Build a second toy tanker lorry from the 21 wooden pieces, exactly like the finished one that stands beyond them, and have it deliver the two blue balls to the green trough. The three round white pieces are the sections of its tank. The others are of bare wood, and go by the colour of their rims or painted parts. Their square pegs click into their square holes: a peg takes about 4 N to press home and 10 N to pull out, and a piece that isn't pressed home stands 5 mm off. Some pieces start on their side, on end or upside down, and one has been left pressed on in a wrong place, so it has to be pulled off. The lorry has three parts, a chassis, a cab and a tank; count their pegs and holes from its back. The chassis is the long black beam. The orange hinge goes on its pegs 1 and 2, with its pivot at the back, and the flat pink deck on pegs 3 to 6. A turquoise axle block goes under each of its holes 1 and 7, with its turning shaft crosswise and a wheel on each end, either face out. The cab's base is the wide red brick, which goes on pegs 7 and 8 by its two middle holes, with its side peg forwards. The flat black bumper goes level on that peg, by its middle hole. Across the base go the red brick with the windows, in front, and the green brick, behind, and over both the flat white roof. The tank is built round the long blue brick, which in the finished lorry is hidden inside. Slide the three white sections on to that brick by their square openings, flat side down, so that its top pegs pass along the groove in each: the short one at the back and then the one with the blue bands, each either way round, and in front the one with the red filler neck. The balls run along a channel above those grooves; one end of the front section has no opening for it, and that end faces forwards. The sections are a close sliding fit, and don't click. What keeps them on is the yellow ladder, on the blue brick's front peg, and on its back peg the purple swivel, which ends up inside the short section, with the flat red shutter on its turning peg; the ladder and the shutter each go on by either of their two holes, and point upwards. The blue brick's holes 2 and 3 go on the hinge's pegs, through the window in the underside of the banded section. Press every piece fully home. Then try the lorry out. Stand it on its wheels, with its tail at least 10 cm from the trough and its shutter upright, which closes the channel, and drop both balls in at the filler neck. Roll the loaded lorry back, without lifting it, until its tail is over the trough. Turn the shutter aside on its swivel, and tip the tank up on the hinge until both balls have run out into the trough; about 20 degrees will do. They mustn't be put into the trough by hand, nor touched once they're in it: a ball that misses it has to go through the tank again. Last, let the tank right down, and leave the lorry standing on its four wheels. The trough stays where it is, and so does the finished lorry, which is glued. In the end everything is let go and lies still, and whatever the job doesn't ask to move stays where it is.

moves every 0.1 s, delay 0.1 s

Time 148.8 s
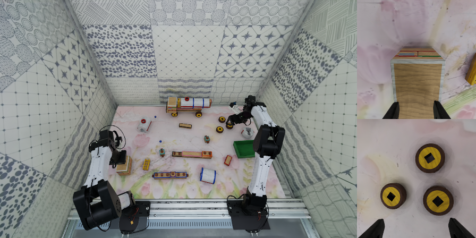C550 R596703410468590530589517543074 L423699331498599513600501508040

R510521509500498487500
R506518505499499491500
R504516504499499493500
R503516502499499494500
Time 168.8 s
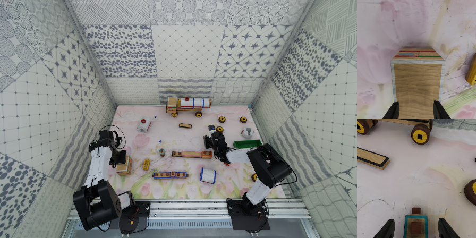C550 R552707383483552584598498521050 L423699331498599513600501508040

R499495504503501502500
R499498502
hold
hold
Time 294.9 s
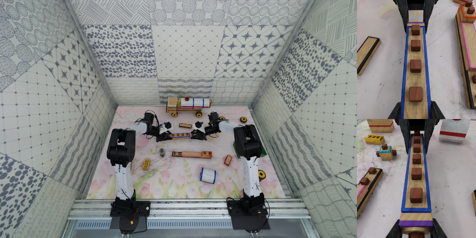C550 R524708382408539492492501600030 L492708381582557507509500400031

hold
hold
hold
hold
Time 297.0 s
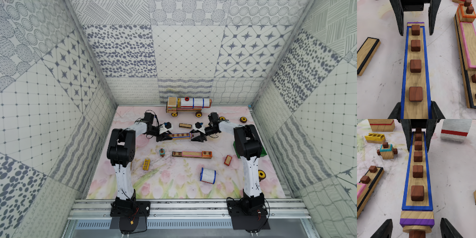C550 R525709382408539492491501600055 L492708381582557507508501400031

R499497501
R500497501
R500497501
R500498501
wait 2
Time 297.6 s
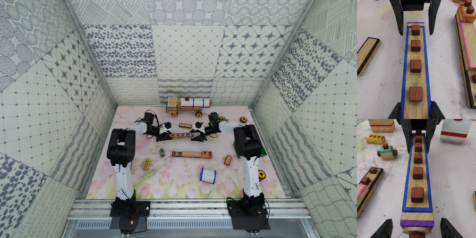C550 R524708382408539491491500600055 L492708381582557507508501400031

hold
R504499501497500499500
R506499501494500499500
R509499501492500499500
R508506497491500499500
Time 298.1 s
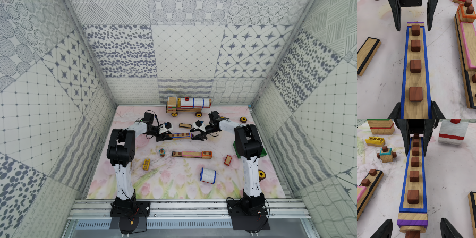C550 R526704384408538492491500600055 L492708381582557507508501400031

R507512493485499498500
R506515492481499498500
R504513492477499497500
R505512490474499497500
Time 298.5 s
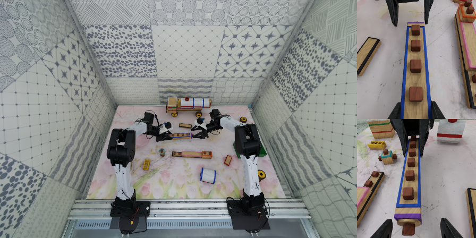C550 R527705386408538488491511599055 L492708381582557507508501400031

R505511489474499497500
R504510487474499498500
R504511485479499498500
R503510486485500498500
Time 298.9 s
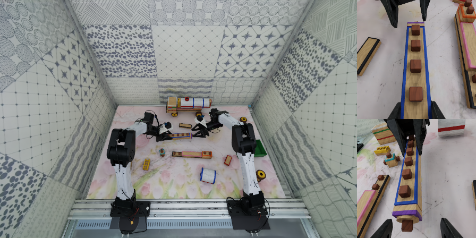C550 R528705386409537481491527596055 L492708381582557507508501400031

R502509488490500499500
R501509491493500499500
R501509492493500499500
R501509492493500499500
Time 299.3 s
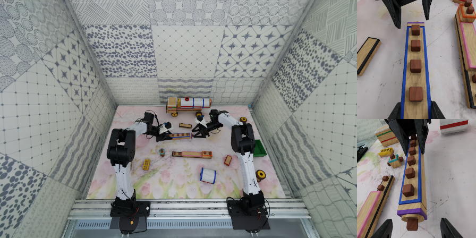C550 R528705385409536479491533594055 L492708381582557507508501400031

R501509493494500499500
R501509494495500499500
R501508496497500499500
R500505498
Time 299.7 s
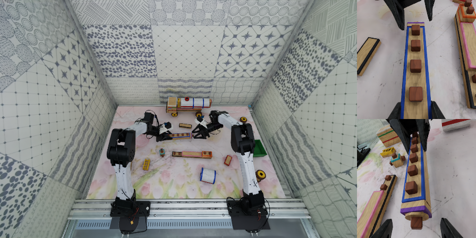C550 R529707383409536477492538592055 L492708381582557507508501400031

hold
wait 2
R499501501
R499501502
R499502502501500500460
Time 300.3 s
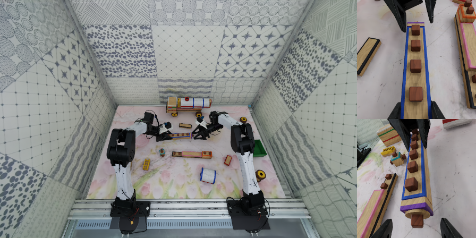C550 R529707383410536477492538592055 L492708381582557507508501400031

R499501501501500500460
R499501501501500500473
R499501501500500500493
hold
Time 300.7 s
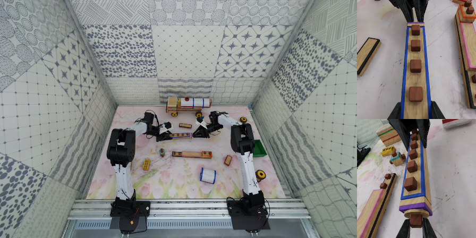C550 R529707383409536477492538592013 L492708381582557507508501400031

hold
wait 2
R499500501507500500500
R499500500514500501500
R500499500521500501500
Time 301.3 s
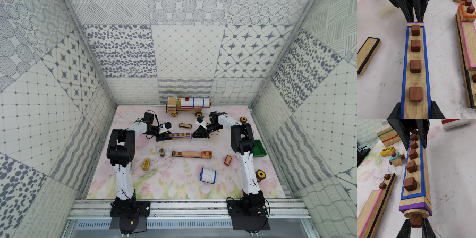C550 R528708383409535478492537593013 L492708381581558507508501400031

R501494502527500499500 L502497501
R501492505531500499500 L502496503502500497490
R501492506532500499500 L501496504502500497490
R501493507525500498500 L501496504502500498490
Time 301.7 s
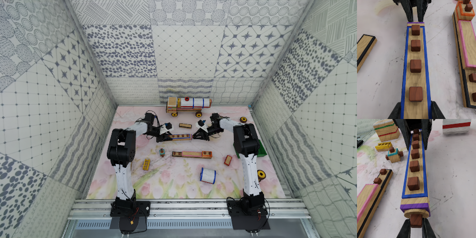C550 R529709381408535485491518598013 L493709379581558505507499400031

R500494507517500497500 L501497504
R500494506510500497516 L500498503
R501495503507500497516 L501498501
R501495501506500497510
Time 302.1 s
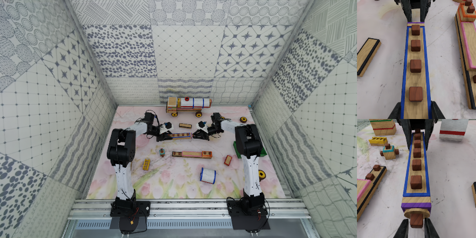C550 R529709383407536490491505600023 L493708381582556508507502400031

R501494501506500497500 L499503496497500501490
R500492501505500498500 L498504496497500502490
R499490502505499499500 L498504496497500502490
R498491501504499500500 L498504497497500502490
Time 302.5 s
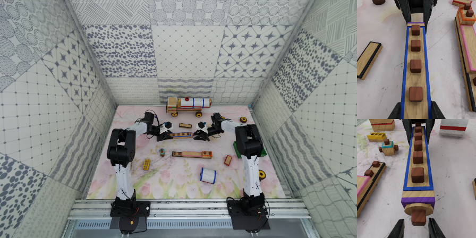C550 R529709383408539491492503600027 L493707381583555507507502400031

R499496500 L498503498
R499498501 L498503500
L498504500
L499504500
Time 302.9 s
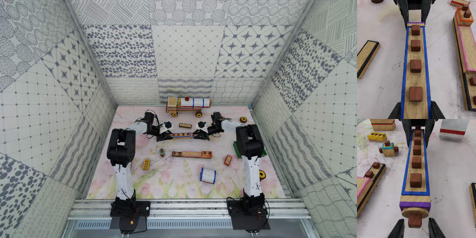C550 R529708382408539492491501600027 L493707380583555506507500400031

L499504500
L499504501
L499504501
L500503500
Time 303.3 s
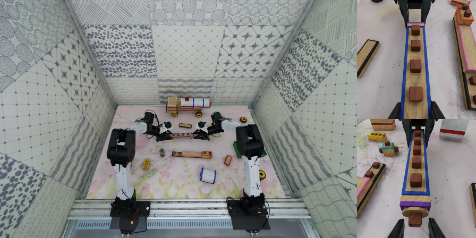C550 R529708382408539492491501600027 L493707380583556506507500400031

L500503500
L500502500
L500502500
L500502500
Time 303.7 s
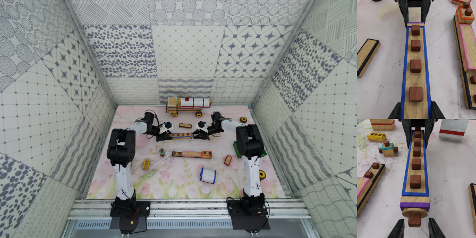C550 R529708383408539492491500600027 L493707381582556506507500400031

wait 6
R509500501
R517499502
R525489498499502499540
R532481493498503497540
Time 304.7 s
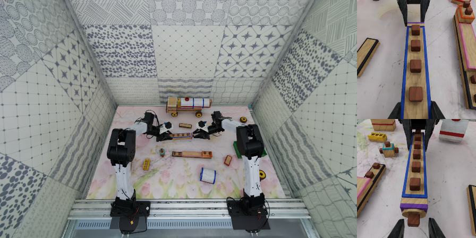C550 R530706383409540492490499600037 L493708380582556506507500400031

R535468477497505495540
R534456462498505493521
R531456447498505492512
R529462441497506491500
